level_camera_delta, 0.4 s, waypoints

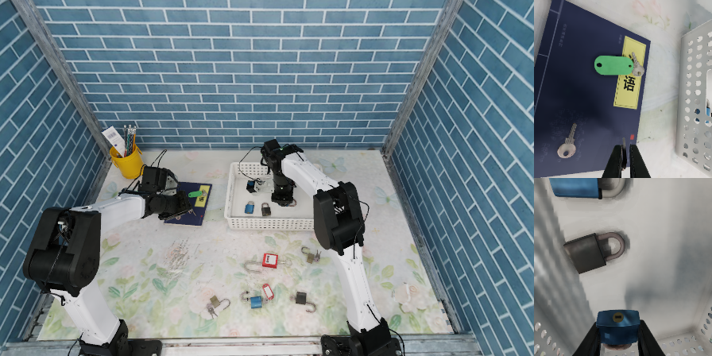R 65 808 585, 6 99 15, 12 -16 98, 35. L -253 803 548, 34 80 49, 89 -44 10, 9. Camera 868, 1 77 64, 100 -1 0

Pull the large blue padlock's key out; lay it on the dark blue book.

R507536494496499495513 L502508505500498500517
